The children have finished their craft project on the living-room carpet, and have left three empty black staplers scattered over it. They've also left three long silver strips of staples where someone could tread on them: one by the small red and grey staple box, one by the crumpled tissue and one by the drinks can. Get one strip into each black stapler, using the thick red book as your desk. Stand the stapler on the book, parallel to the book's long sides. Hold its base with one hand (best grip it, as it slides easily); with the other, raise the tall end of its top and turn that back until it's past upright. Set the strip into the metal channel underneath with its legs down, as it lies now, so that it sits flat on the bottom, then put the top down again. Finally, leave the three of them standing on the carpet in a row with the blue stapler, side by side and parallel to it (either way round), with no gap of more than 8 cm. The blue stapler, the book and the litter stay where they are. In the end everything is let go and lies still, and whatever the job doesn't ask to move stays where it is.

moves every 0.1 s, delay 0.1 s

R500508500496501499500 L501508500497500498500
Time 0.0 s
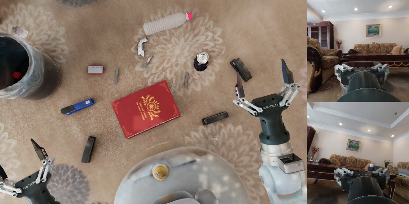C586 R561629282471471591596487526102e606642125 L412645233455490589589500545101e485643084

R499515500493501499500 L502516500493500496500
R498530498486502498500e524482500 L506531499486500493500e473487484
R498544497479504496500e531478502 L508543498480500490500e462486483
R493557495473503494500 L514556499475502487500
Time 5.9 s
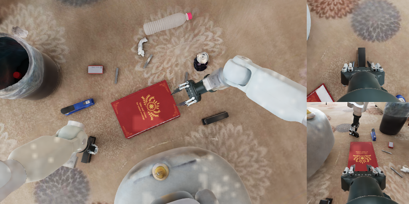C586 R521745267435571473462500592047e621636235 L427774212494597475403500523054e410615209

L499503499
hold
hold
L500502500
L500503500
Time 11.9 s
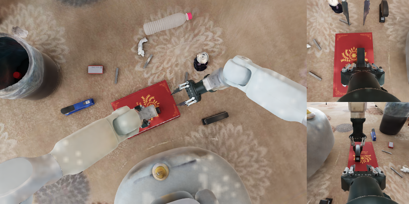C586 R521745267435571473462500592047e621636235 L496762254524597509538500407030e419633207

Le501495505
Le501495505
hold
hold
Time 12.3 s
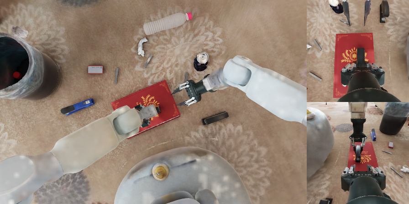C586 R521745267435571473462500592047e621636235 L496763254524597510538500407030e420632208

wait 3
R496504497 L499501499500500500516
R492508495 L499501499500500500516
R482517487 L500493499500500500514
R476525483 L502485501500500500505e498482510
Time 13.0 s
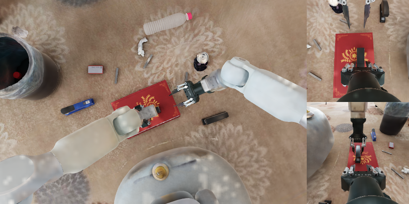C586 R519747266435571474462499593047e619638235 L496763254524597510538500407042e420631208

R474527481 L514483507e506483517
R477526484 L523485512
R481524488 L523492508
R483523490 L516496508
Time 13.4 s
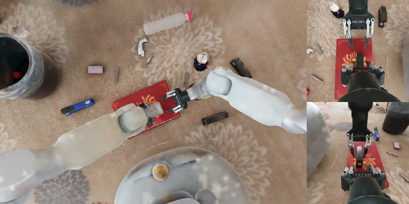C586 R508757260435571474462499592047e611645235 L502757256524597509538500407045e422627213

R489518494 L507498506e509491512
R493513496 L503499502e507487513
R498507498499500500460 L497499503500500501478
R499503498499500500460 L498500501500499500478
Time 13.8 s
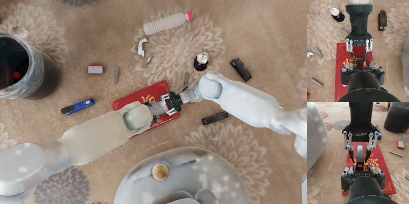C586 R504762258435571473462500592041e606649234 L505757257524597509538500407042e426625217

R501501500500500500466 L500499501500500500485
R500501501500500500471 L501500499500500499495
R500501501500500500471 L501500499500500499495
R500501500500500500471 L501500498500500500495
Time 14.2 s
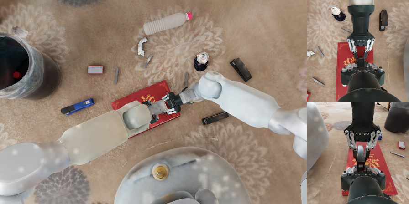C586 R503763257434570473462500592030e605649234 L505757258524597510538500408028e426625217

R500501500 L501500499500500500505
hold
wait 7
L499493499500500498507
L497486499501500496500
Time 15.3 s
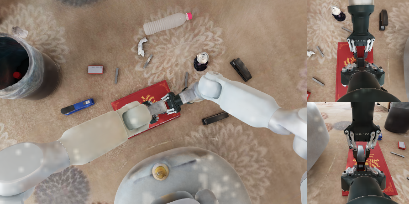C586 R503763257434570473461500592030e605649234 L504756258524596510539500408028e424624216

L490476496502500494500
L484470493504501492500e468471488
L476472490504501491500e465469483
L471476488504500492500
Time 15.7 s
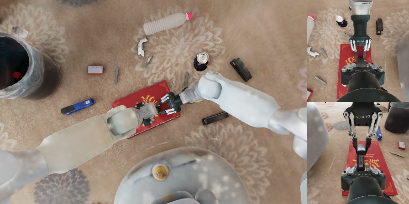C586 R503763257434570473461500592030e605649234 L501747256535593514538499408029e414617212

L465483486503500493500
R502501501 L462489484503500493500
R502501501 L459499483503499493500
R502501501 L457506482503499493500
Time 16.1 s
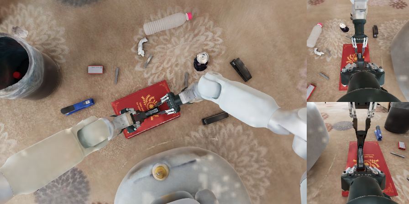C586 R503763257434570473461500592030e605649234 L490738252549585519537500407028e401610200

R502501501 L458514483503499494500e481505465
R502501501 L460519484502499495500e487510469
R502501501 L472517489501499497500
R502501501 L479514493500499499500
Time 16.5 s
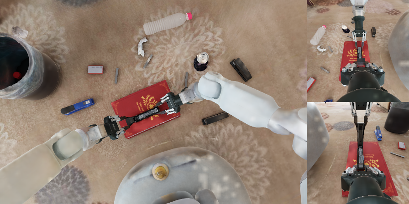C586 R503763257434570472461500592030e605649234 L477741246558578523538500407028e394611188

R502501501 L489508497
R502501501 L490507498
R502501501 L493505499
R502501501 L494504499
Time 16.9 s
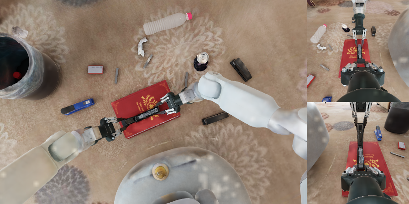C586 R503763257434570472461500592030e605649234 L475743245559577524538499407028e393612186

R502501501 L494504499
R502501501 L494504499
R502501501 L494504499
R502501501 L495504499
R502501501 L495503499
R502501501 L495503500
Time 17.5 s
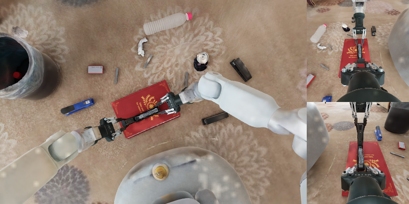C586 R503763257434570472461500592030e605649234 L474743245559577524538499407028e393612186

R502501501 L496503500
R502501501 L496502500
R502501501 L497502500
R502501501 L497502500500500501518
R502501501 L497502500500500501518
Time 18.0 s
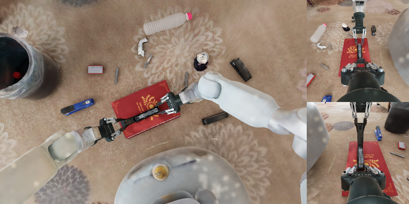C586 R503763257434570472461500592030e605649234 L474744245559578523538499407030e393612186

R502501501 L498500502501499500513
R502501501 L499499503
R502501500
R502501500 L500499502
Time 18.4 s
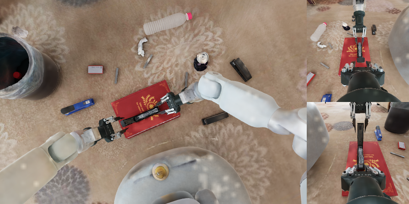C586 R503763257434570473461500592030e605649234 L473744244558578524538499408044e393612185

R502501501 L500499502
R502501501 L496491500
R502501501 L493484498
R502501501 L485469494
R502501500 L481457489
R502501500 L479456498500496501500
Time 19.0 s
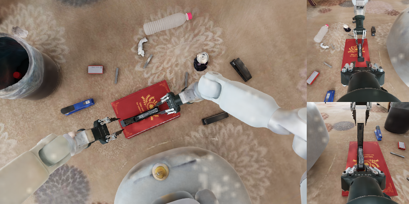C586 R503763257434570473461500592030e605649234 L468735243558578524539500408044e389606180

R502501501 L484460506499492501500
R502501501 L491476527498482501500e495498482
R502501501 L495490547499472503500e501513498
R502501500 L499515553498469503500
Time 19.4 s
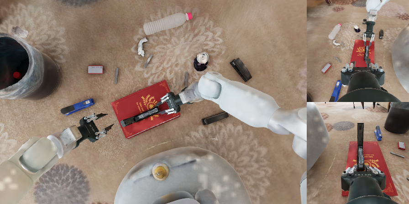C586 R503763257434570473461500592030e605649234 L460723251549580534558500418044e386601172

R502501500 L501534554496469502500
R502501500 L498551550496471502492
R502501501 L495558546497473502492e532557530
R502501500 L494560540496475502489e537558525
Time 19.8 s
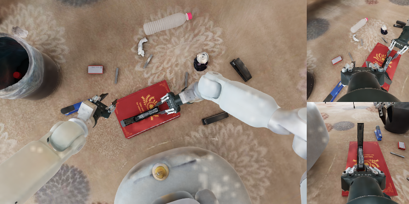C586 R503763257434570473461500592030e605649234 L460738274527583548587499451041e394616184

R502501500 L493557538496476502493
L493546533497481502493
L493537526498484501495
L492525519499489501500
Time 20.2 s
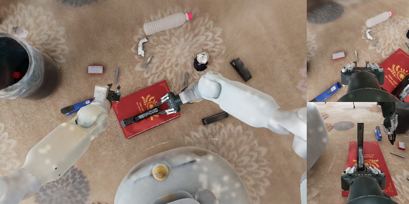C586 R503763257434570473461500592030e605649234 L460758288511586550598499480031e409635194

L495517512499493501500
L495509506499496500500e509510500
L498503501e503506497
L498501499
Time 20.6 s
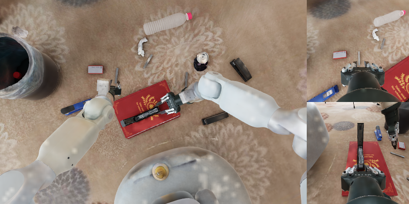C586 R503763257434570473461500592030e605649234 L458764292506587550599500489030e416640197

hold
hold
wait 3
L500506505
L499512510
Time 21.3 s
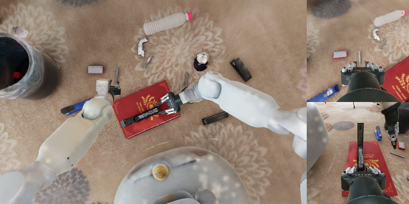C586 R503763257434570473461500592030e605649234 L458764293506587549599499489030e417641197

L498519517
L495525520
L495524516
L493520510
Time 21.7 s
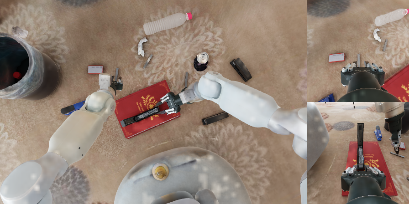C586 R503763257434570473461500592030e605649234 L460772299507587549599498488030e426645201

L494514507500499502489
L496510505500499501489
L498505502500500501473
L497502500500500501479
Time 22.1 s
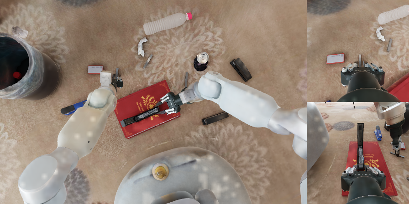C586 R503763257434570473461500592030e605649234 L459777302506587549599499490016e433647204

L499501500500500500489
L499501500500500500492
L499501500500500500491
L499501499500500501491
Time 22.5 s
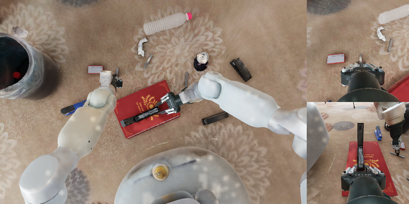C586 R503763257434570473461500592030e605649234 L458777302506587549599499489009e433647204

hold
hold
hold
hold
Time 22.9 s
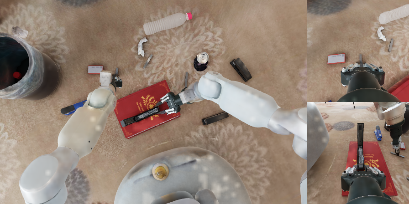C586 R503763257434570473461500592030e605649234 L458777302505587550599500490009e432647204

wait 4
L501492499
L501484499
L502464503501501499491
L504448504
L517444496503512498491
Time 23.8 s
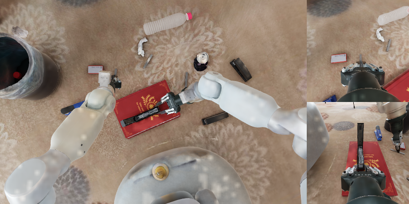C586 R503763257434570473461500592030e605649234 L457769300504587548599501489009e425643202

L533448487504523498491
L541465473503531498491e469477487
L548475467504537497491e478481490
L547482462503538497491
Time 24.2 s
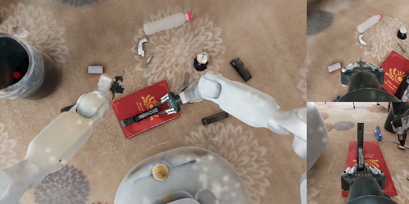C586 R503763257434570473461500592030e605649234 L470752293524585547589500454009e411632198

L545481463503538497491
L542483457504533497491
L538487448503528498491
L531495445501518498491e490500485
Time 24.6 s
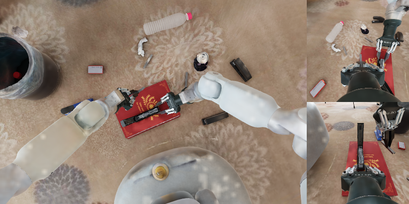C586 R503763257434570473461500592030e605649234 L488746274548582532554500416009e406625198

L525496452501511498491e490506480
L516508464500506498491
L511516478500503498491
L502519491
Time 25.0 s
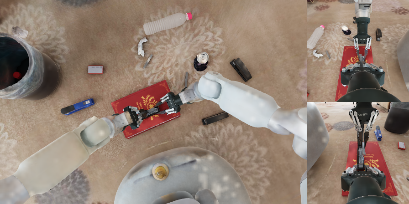C586 R503763257434570473461500592030e605649234 L496748256555580524540500409009e403627193

L498516498
L498507504
L498502504
L499498504
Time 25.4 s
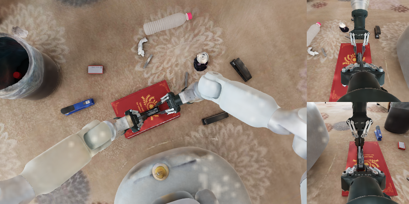C586 R503763257434570473461500592030e605649234 L496754253555580523540499408009e405630193

L500498504
L500498503
L500498503
L500498503
L500498503
L500499502
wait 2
